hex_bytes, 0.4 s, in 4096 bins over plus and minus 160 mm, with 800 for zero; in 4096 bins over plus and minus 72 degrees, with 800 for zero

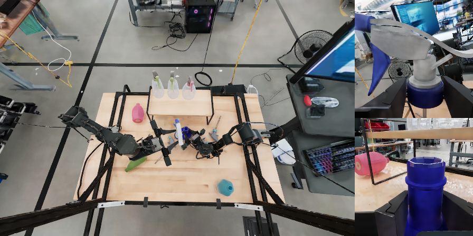R 50 843 296, -62 5 78, 79 0 62, 29. L 2 533 168, 92 -3 38, 37 28 -88, 33. Camera 928, 0 91 42, 100 0 0

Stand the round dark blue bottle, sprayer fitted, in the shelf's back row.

8728047FE7FD7FF805FFF92A70F8868CE86B6CFFFF
